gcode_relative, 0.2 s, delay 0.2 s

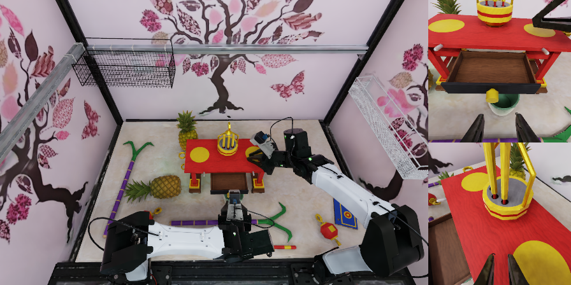R 351 -81 217, 42 75 -51, 87 -50 -1, 17. L 192 -7 165, 92 -3 -39, -1 -100 5, 36. Camera -118 65 880, 63 -1 -77, -1 -100 0

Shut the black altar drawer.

T1 G91 G1 X-0.2 Y-0.4 Z-0.2 A0.0 B0.0 C0.0 S16.0
T2 G91 G1 X0.3 Y-0.2 Z0.4 A0.0 B0.0 C0.2 S37.2
